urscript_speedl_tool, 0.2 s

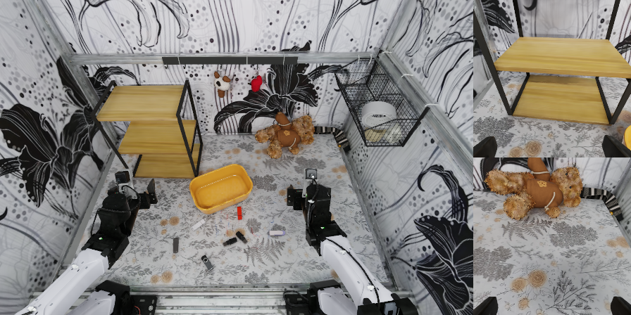R 221 723 449, 9 42 90, 99 -8 -6, 92. L -349 675 444, -7 23 97, 100 1 7, 92. Camera 883, -2 78 63, 100 3 0

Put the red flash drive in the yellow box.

speedl(in_tool([0.053, -0.058, -0.094, 0.19, -0.50, -0.12]), a=5) # right
rq_move(0) # right
speedl(in_tool([0.038, 0.046, -0.068, -0.23, -0.65, 0.20]), a=5) # left
rq_move(0) # left
